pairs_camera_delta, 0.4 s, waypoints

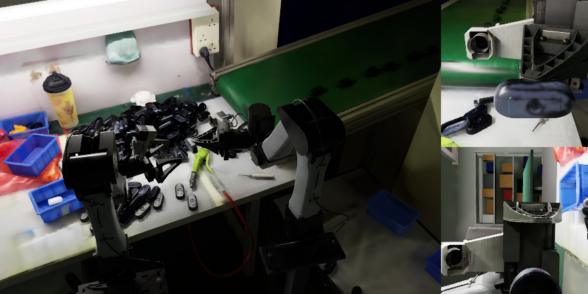R -67 -17 1150, -100 4 -3, 1 75 66, 1. L -133 14 1149, 88 -31 36, 48 57 -67, 83. Camera 935, 0 -75 -66

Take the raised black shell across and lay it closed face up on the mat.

R: position x=-3 y=+7 z=+2 rotation rx=-1.1 ry=-0.5 rz=-0.9 grip=-1 | L: position x=+36 y=-10 z=+8 rotation rx=+0.6 ry=-2.1 rz=-2.1 grip=+1
